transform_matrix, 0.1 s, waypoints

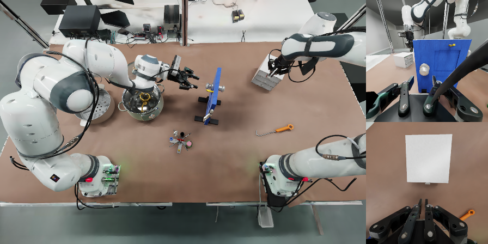R 527 -515 194, 2 5 -100, -49 -87 -5, 9. L 463 -57 205, -20 -94 -28, -98 21 0, 56. Camera -51 22 935, 35 1 -94, 0 -100 -1
right matrix: 0.872 -0.490 0.018 0.527 -0.490 -0.870 0.047 -0.515 -0.008 -0.049 -0.999 0.194; gripper: 0.009
left matrix: -0.057 -0.978 -0.200 0.463 -0.271 0.208 -0.940 -0.057 0.961 0.001 -0.277 0.205; gripper: 0.056

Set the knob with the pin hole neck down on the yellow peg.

right matrix: 0.954 -0.294 0.059 0.503 -0.299 -0.924 0.239 -0.476 -0.016 -0.246 -0.969 0.193
left matrix: -0.056 -0.979 -0.196 0.462 -0.265 0.204 -0.942 -0.057 0.963 -0.001 -0.271 0.205
